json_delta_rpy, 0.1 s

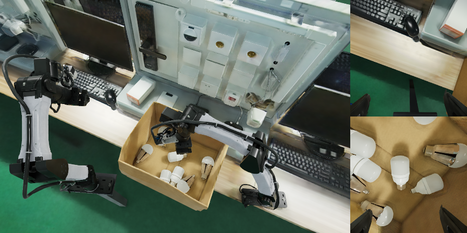R 175 1 162, 3 11 -99, 97 25 6, 85. L 274 440 313, 46 0 -89, 0 -100 0, 92. Camera -173 8 982, 51 3 -86, 8 -100 1

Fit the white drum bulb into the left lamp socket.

{"right": {"position": {"x": -1.7, "y": 3.0, "z": -14.6}, "rotation": {"roll": -1.5, "pitch": 1.0, "yaw": 0.0}, "grip": 0.91}}
